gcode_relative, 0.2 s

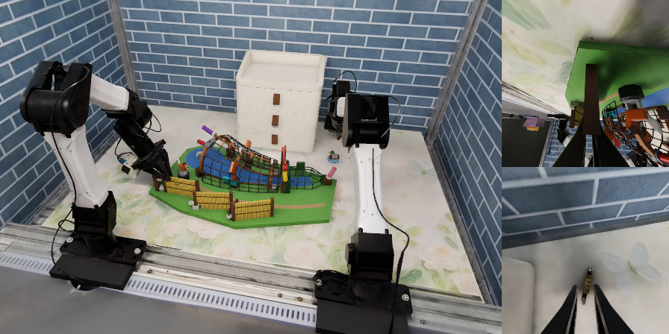R 650 -262 42, 69 -13 -71, -17 -99 1, 23. L 232 228 77, -4 -55 -84, 100 -7 0, 8. Camera -467 -153 704, 77 15 -62, 20 -98 0

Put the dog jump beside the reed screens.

T1 G91 G1 X5.1 Y-0.8 Z-3.7 A0.3 B0.0 C-0.2 S21.5
T2 G91 G1 X-0.2 Y-0.1 Z0.0 A0.0 B0.0 C0.0 S0.0
